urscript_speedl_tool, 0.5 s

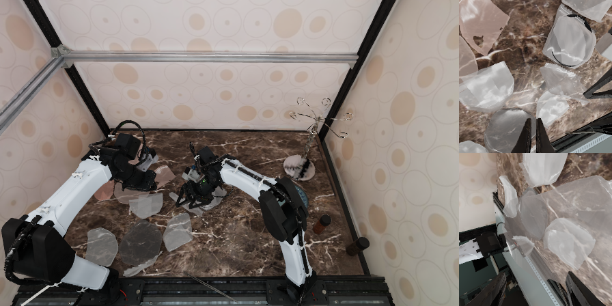R -145 756 368, -70 63 -35, 58 78 25, 60. L -258 715 414, 32 93 17, 93 -27 -25, 8. Camera 893, 1 78 63, 100 -2 0

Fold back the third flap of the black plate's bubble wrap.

speedl(in_tool([-0.024, 0.006, 0.065, 0.00, 0.01, 0.01]), a=5) # right
rq_move(101) # right
speedl(in_tool([0.001, -0.001, -0.001, 0.00, 0.00, 0.00]), a=5) # left
rq_move(232) # left
